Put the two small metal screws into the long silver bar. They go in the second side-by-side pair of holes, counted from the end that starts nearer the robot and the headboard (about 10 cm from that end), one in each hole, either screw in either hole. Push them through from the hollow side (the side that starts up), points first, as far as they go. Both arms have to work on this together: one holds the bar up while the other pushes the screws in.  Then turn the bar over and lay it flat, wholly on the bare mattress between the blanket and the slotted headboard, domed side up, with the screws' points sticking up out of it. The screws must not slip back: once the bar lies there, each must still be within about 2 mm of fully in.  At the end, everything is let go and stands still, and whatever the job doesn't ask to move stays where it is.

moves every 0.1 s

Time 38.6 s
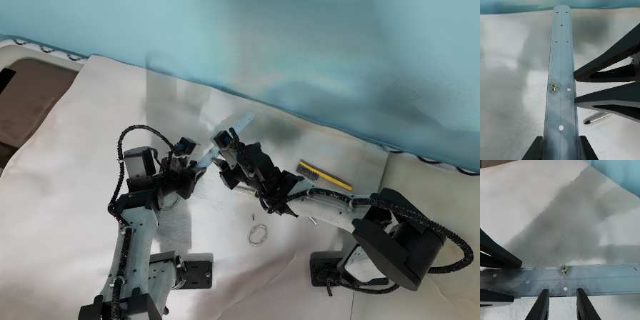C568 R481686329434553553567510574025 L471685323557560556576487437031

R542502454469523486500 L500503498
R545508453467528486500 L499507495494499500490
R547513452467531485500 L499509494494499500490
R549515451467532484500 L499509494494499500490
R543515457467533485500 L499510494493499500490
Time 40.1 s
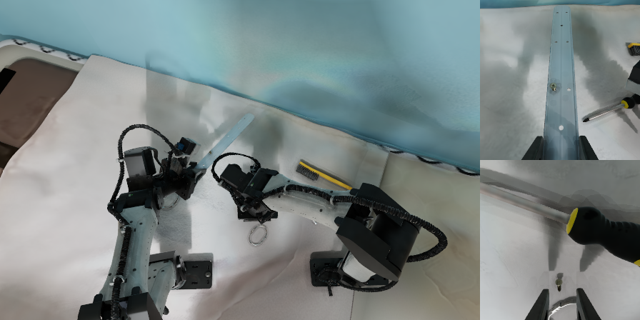C568 R507711296496600497600504503025 L471687322556562554577484438031

R495489507501504502500
R495490507502503502500
R497494504
R499496501
R499497501
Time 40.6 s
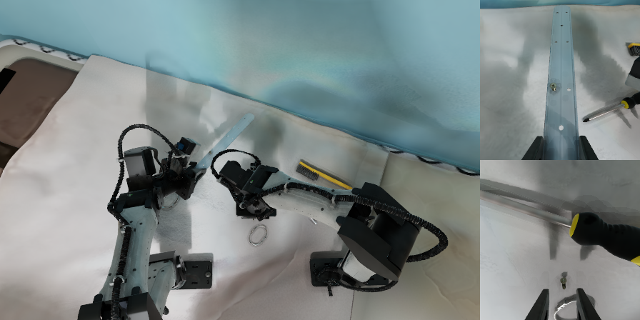C568 R506709297495600498600505500025 L471687322556562554577484438031

R499497501
R499497502
R499497502
R499497502
R499497501
R499498501
hold
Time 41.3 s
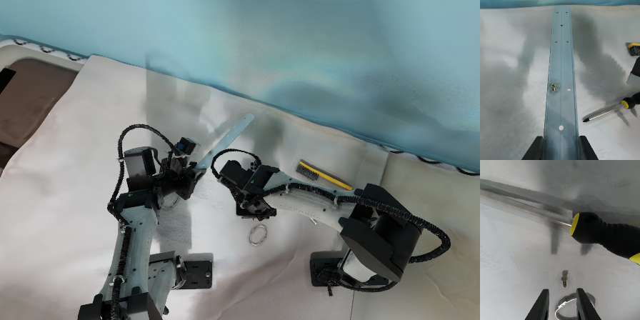C568 R506709297494600499600506500025 L471687322556562554577484438031

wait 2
R496503499500496500500
R492506496499492499500
R494510495498492497500
R498516495497494495500
R502519493496495494500
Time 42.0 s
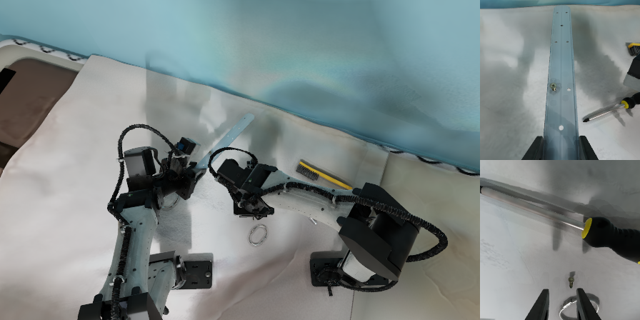C568 R504708298494600499600506503025 L471687322556562554577484438031

R505520492495496494500
R504518492496497494500
R505518492496497494500
R505519492496497494500
R505518492496497494500
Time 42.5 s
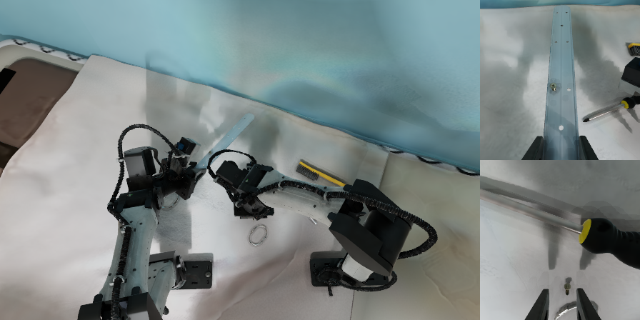C568 R505711297497600497600503504025 L471687322556562554577484438031

R505518492496497494500
R505518492496497494500
R505517492496497495500
R504515493496497495500
R503513493497497496500
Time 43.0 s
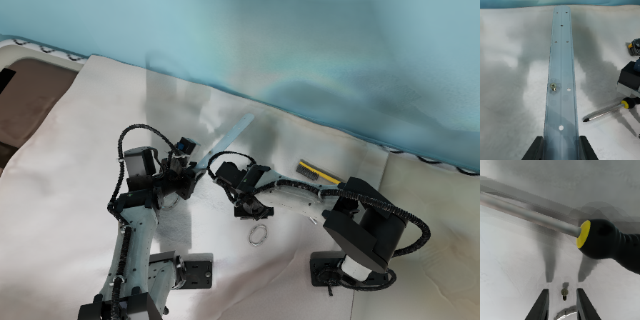C568 R506713297499600495600501504025 L471687322556562554577484438031

R503513493497497496500
R503512494497498496500
R503512493497498496500
R502510494498498497500
R501506496
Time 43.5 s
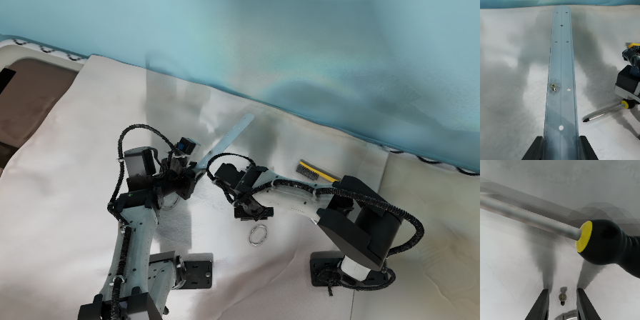C568 R506715296502600494600499505025 L471687322556562554577484438031

R501506496
R501506496
R501506496
R499496494500501502500
R497486493502502505500
R498488492502502504500
R500490494501503503500
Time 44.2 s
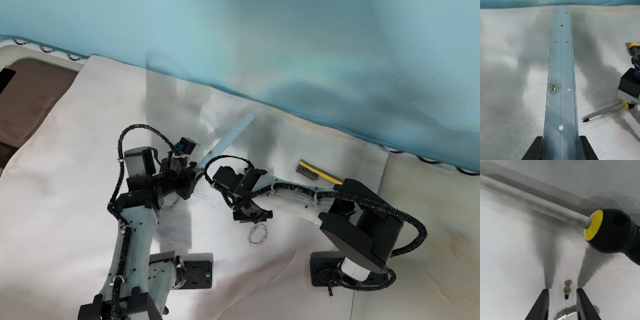C568 R505713295501600496600499507025 L471687322556562554577484438031

R503496496500504501500
R505501496499504500500
R505501496499503500500
R506503496499503499500
R507505496498503498500
R507507495498503498500
R508508495497503497500
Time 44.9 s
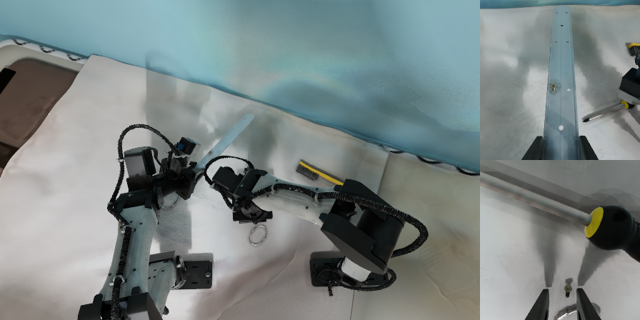C568 R505714295501600495600499506025 L471687322556562554577484438031

R508509495497503497500
R508508495497503497500
R507506495498503498500
R507505496498503498500
R507505496498503498500
R507505496498503498500
R507505496498503498500
R507505496498503498500
R507505495498503498500
R507505495498503498500
R504505497499502499488
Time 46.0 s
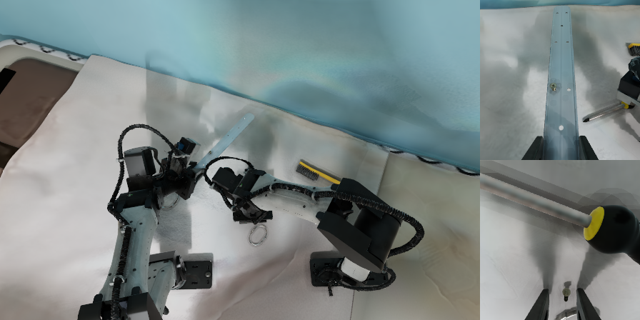C568 R505715295502600495600498506022 L471687322556562554577485438031

R501504499499500499488
R502504499499500499480
R503503499499501499486
R503503499
R503503499
